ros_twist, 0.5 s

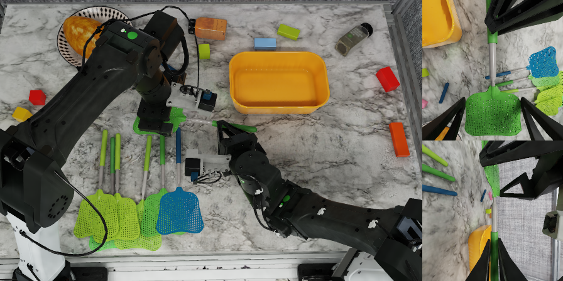R 308 -43 142, 88 39 -29, 32 -3 95, 12. L 337 62 146, -5 -24 -97, -98 21 0, 89. Camera 6 -4 850, 36 -2 -93, -2 -100 2

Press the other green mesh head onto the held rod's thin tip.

right_twist: {linear: {x: 0.001, y: -0.002, z: 0.000}, angular: {x: 0.00, y: 0.00, z: 0.00}}
right_gripper: {position: 0.000}
left_twist: {linear: {x: 0.002, y: 0.003, z: 0.000}, angular: {x: 0.00, y: 0.00, z: 0.00}}
left_gripper: {position: 0.048}
